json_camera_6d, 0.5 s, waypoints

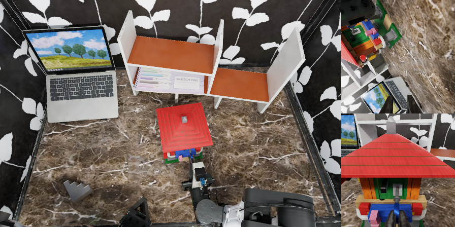R 72 160 709, -16 -85 50, 99 -13 9, 5. L -85 267 618, 19 -40 89, -48 76 45, 19. Camera 818, 1 -49 -87
{"right": {"position": [0.072, 0.160, 0.709], "rotation": [0.007, -0.512, -0.859, 0.987, -0.132, 0.087], "gripper": 0.005}, "left": {"position": [-0.085, 0.267, 0.618], "rotation": [0.858, 0.511, 0.049, -0.477, 0.758, 0.445], "gripper": 0.019}}

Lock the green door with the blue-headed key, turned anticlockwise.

{"right": {"position": [0.073, 0.158, 0.711], "rotation": [0.004, -0.512, -0.859, 0.988, -0.132, 0.084], "gripper": 0.000}, "left": {"position": [-0.086, 0.266, 0.618], "rotation": [0.862, 0.504, 0.048, -0.469, 0.760, 0.449], "gripper": 0.019}}
